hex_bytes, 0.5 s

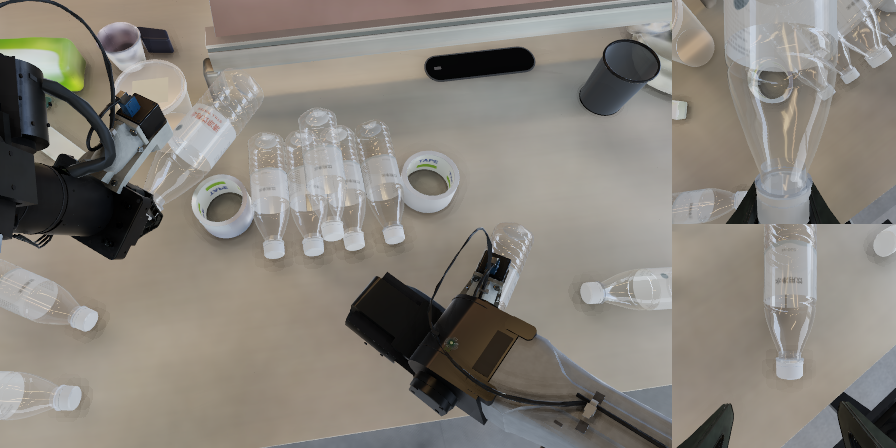R 158 598 105, 33 90 30, 87 -16 -47, 74. L -215 474 222, 19 92 34, 87 0 -49, 30. Camera 700, 0 91 40, 100 0 0

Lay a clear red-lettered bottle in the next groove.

7F07FB80A7F980F7E431BB13CDF701A3688A319D75
